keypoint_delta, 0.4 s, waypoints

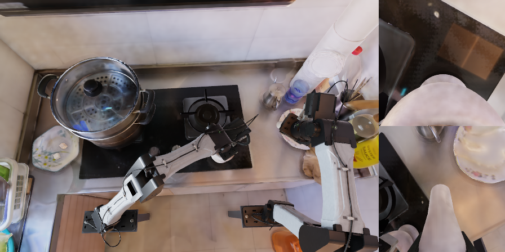R 350 691 269, 4 92 39, 85 17 -50, 34. L 153 840 243, 26 95 16, 52 0 -85, 27. Camera 924, 0 93 37, 100 0 0

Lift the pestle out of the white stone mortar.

R500500500510502494490498506 L457422475521491513522490514
